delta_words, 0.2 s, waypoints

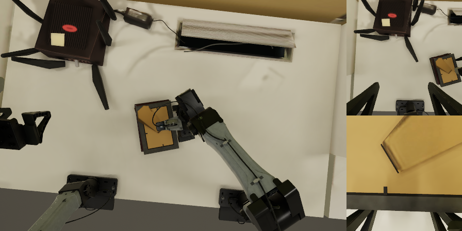R 31 691 -20, -36 93 -11, -18 4 98, 91. L -335 403 11, 5 89 45, 100 -1 -9, 91. Camera 707, 2 100 2, 100 -2 0

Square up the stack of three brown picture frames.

R left 15 away 8 tipaway 2 ccw 1 open 1 L left 1 tipaway 0 open 1
